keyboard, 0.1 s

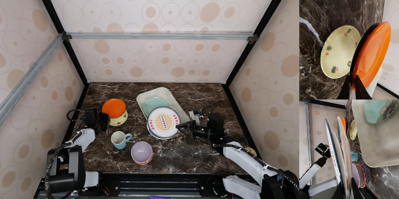R 153 696 380, -89 29 36, 32 95 0, 12. L -251 781 491, 18 66 73, 19 -75 63, 10. Camera 874, 0 77 63, 100 0 0

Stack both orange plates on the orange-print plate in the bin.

R> r1 w3 e1 x12 L> x10
